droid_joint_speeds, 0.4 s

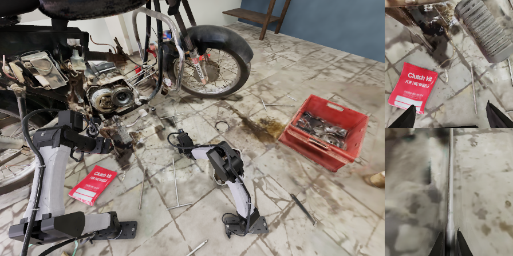R joints 37 128 79 6 16 9, 477 -11 27, 73 20 -65, 33 -94 8, 14. L joints 9 77 97 -85 7 11, 274 334 303, 44 -5 -89, -6 -100 2, 79. Camera -117 -55 872, 65 -2 -76, -3 -100 0

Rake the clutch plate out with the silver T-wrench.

[0.00, 0.04, -0.02, 0.07, 0.01, -0.01, 1.00, -0.48, -0.21, -0.19, 0.08, -0.11, -0.21, 0.27]
